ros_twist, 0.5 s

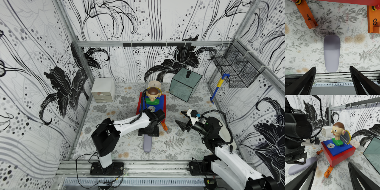R 252 -151 206, 63 77 -13, 78 -63 1, 79. L 184 48 92, 1 -1 -100, -6 -100 1, 79. Camera -137 80 901, 63 1 -77, 0 -100 -1

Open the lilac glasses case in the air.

right_twist: {linear: {x: -0.002, y: 0.000, z: 0.002}, angular: {x: 0.00, y: -0.02, z: 0.01}}
right_gripper: {position: 0.080}
left_twist: {linear: {x: 0.002, y: 0.000, z: -0.100}, angular: {x: 0.01, y: 0.02, z: -0.03}}
left_gripper: {position: 0.080}
